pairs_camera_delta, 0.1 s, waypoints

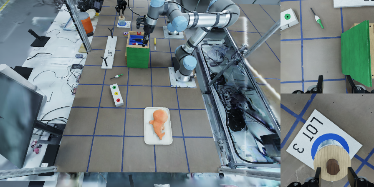R -244 -1026 1563, -4 49 87, -81 49 -31, 44. L 28 -394 954, -25 47 85, 4 -87 49, 40. Camera 1014, 3 -48 -87

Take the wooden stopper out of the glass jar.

R: position x=+1 y=+6 z=+12 rotation rx=+0.0 ry=+0.5 rz=+0.8 grip=+1 | L: position x=+0 y=+0 z=+0 rotation rx=+0.0 ry=+0.3 rz=-0.1 grip=-1
